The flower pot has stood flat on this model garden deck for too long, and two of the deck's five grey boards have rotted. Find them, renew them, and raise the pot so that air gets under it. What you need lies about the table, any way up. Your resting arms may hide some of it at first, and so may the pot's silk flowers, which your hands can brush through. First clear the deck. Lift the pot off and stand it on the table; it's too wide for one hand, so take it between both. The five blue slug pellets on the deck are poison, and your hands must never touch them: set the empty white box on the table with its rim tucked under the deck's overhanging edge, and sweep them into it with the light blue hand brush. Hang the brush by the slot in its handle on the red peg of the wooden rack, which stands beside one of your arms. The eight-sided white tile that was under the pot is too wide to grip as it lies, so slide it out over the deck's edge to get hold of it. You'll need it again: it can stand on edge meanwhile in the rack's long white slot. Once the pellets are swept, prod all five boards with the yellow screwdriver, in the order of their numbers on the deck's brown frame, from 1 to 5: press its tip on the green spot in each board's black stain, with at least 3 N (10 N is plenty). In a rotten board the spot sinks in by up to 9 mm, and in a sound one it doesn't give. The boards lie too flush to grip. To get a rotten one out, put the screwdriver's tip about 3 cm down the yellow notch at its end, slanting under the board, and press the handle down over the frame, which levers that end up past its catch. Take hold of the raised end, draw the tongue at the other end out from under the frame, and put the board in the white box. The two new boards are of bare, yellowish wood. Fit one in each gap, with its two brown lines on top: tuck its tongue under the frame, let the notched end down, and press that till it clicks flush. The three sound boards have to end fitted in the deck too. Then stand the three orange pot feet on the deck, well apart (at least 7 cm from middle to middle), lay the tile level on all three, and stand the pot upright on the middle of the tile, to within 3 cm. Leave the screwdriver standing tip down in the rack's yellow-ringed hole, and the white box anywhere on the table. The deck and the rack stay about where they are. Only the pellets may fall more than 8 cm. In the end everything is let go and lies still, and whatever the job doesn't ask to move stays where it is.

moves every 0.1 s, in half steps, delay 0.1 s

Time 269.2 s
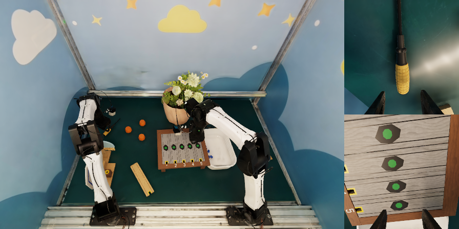C550 R530688360490599502503498600048 L401712390502600500588498453045

L495528518508492503500
L496524520508494503500
L497526512505494502500
L499530507
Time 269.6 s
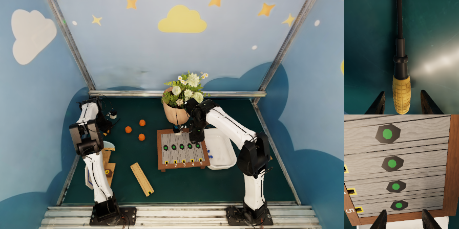C550 R530688360490599502503498600048 L401718390502600501589499454045

L500524504
L498512505
L499508503
L499508503
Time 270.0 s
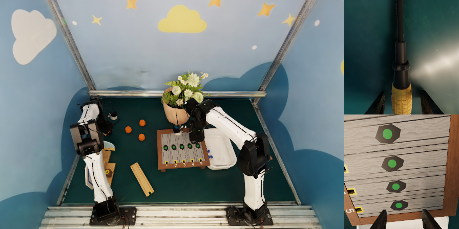C550 R530688360490599502503498600048 L401721390502600502589499455045

L499506503502496499460
L499508503502496499460
L503506501499496498476
L502500499498496496483
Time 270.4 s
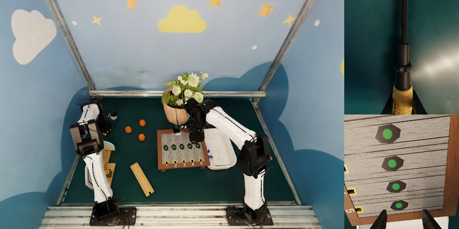C550 R530688360490599502503498600048 L401721391501600503589501455019

L502500499498498496482
L502500499498498496482
L503474501
L502446499
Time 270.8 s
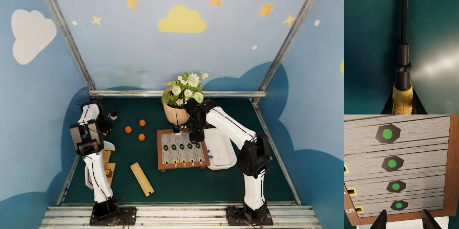C550 R530688360490599502503498600048 L401721391501600503590501455019

L503418501
L503396501
L503418496
L506452489
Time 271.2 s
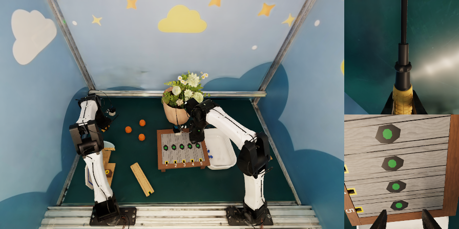C550 R530688360490599502503498600048 L400713393500600504590501456019

L509478481494498496490
L507482486
L504482494
L504482494
